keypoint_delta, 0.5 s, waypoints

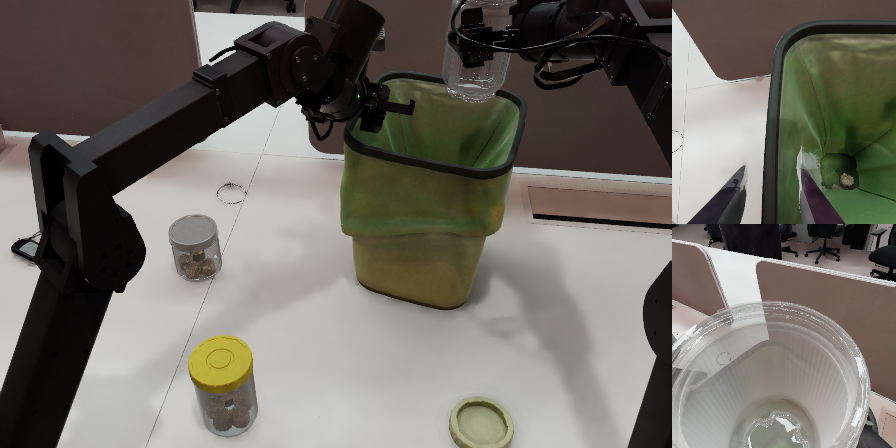R 174 309 717, -42 38 82, 90 9 42, 79. L 27 429 746, 23 63 74, 95 1 -31, 33. Camera 701, 0 64 77, 100 0 0

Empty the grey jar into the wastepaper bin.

R493523397490502471432501477 L477456467555499480452498519
